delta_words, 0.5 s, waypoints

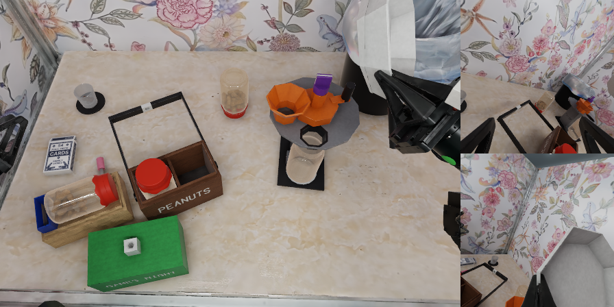R 190 309 290, -74 -31 59, 67 -37 65, 3. L -385 449 330, 53 -7 85, 69 -55 -48, 92. Camera 710, -2 86 51, 100 2 0

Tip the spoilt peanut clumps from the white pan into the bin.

R left 35 down 55 near 39 tipnear 2 ccw 5 tipright 11 close 3 L right 0 close 1
